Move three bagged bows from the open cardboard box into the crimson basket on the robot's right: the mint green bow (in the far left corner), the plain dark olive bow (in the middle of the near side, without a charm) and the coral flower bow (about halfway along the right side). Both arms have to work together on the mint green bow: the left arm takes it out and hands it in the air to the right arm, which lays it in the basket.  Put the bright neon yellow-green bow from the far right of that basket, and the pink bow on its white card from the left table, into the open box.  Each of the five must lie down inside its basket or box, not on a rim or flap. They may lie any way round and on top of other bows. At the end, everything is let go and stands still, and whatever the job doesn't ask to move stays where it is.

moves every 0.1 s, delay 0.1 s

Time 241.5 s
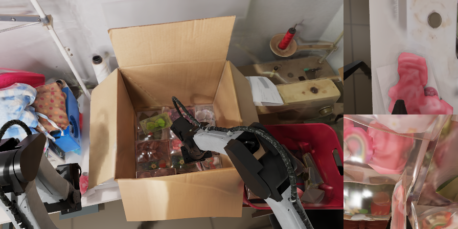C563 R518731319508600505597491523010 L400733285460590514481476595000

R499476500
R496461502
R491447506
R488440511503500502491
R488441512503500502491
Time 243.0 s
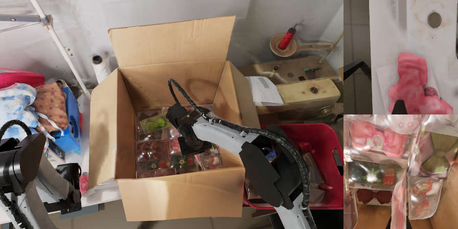C563 R516711320510599503597490523010 L400733285460591514481477595000

R499496502
hold
R501502501
R501502500
hold
hold
R501502500
hold
R501502500
R501502500
R501502499
R501502499
R501502499
R501502499
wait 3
R501487499499501501492
R500473499500502502492
R499446498501503505492
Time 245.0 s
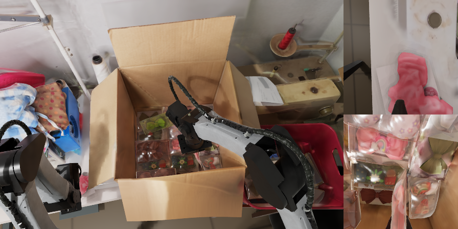C563 R515708321509600505597490523010 L400733285460591514481477595000

R497422498502505508492
R498404498503506510492
R500400495502506512492
R511405489499507511492
R520412484497507510492
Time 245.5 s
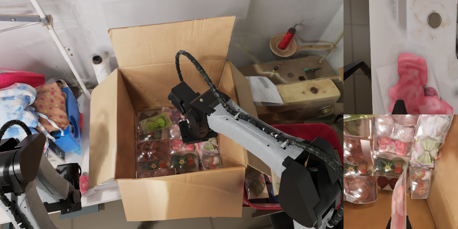C563 R514679321498599511598500518010 L400733285460590514481477595000

R530417482496507511492
R535419480497506512492
R547425478497506514492
R554432478497505515492
R565453478497503514492
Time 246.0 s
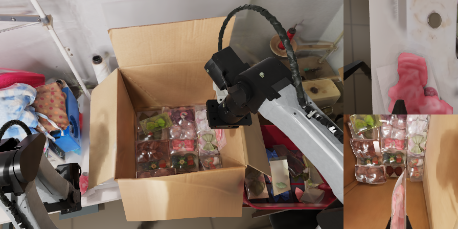C563 R525650319487598513599512508010 L400733285460590514481477595000

R570471479497502514492
R570502480497500514492
R566523481496499514492
R556540487498497514492
R549546495502497515492
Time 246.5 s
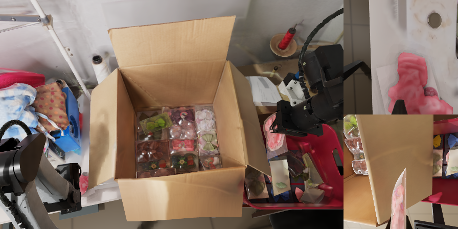C563 R558642311475596511596526493010 L400733285460590514481477595000

R542552500506496515492
R539554503508497515492
R534558506509497514492
R531562509510498514492
R524571509508498515492 L500500500500500500540
